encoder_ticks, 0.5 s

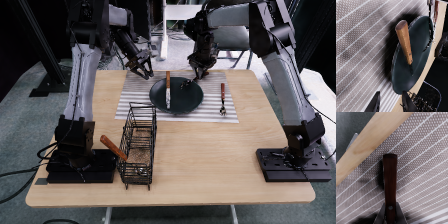R joints 31 137 114 -67 0 73, 397 -77 28, -1 0 -100, -68 -74 0, 13. L joints -10 139 113 -87 40 34, 361 138 59, -41 -58 -71, -41 -58 71, 33. Camera -297 68 562, 67 -1 -74, -1 -100 1
2395,3605,3344,1283,2047,2876,13,1936,3634,3331,1062,2502,2431,33

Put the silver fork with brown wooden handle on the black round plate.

2414,3571,3428,1183,2055,2869,0,1936,3634,3331,1063,2502,2431,33
